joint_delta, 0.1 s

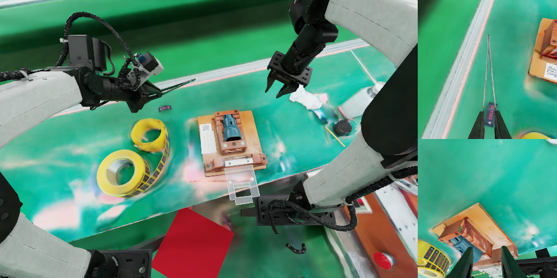R joints 3 102 83 -75 -11 30, 310 -284 123, -3 20 -98, -68 -72 -13, 31. L joints 0 112 76 -23 41 51, 412 31 97, 21 -73 -65, -97 -24 -4, 11. Camera 51 -18 559, 36 -11 -93, -28 -96 1

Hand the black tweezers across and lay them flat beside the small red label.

R386443394553558132501 L557551531444569591489
